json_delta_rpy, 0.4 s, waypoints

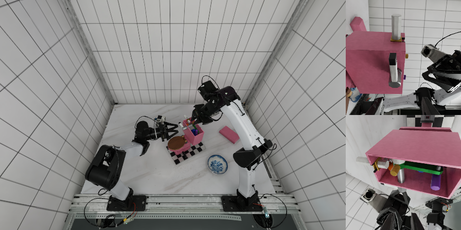R 329 -50 298, 13 43 -89, -87 -38 -31, 22. L 323 44 235, 23 -97 3, 4 4 100, 46. Camera -119 57 882, 64 1 -76, 0 -100 0

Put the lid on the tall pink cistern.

{"right": {"position": {"x": -0.7, "y": -1.2, "z": -0.6}, "rotation": {"roll": -0.1, "pitch": 0.5, "yaw": 0.0}, "grip": 0.22}, "left": {"position": {"x": -0.4, "y": 0.1, "z": 0.6}, "rotation": {"roll": 0.0, "pitch": 0.1, "yaw": -0.1}, "grip": 0.50}}
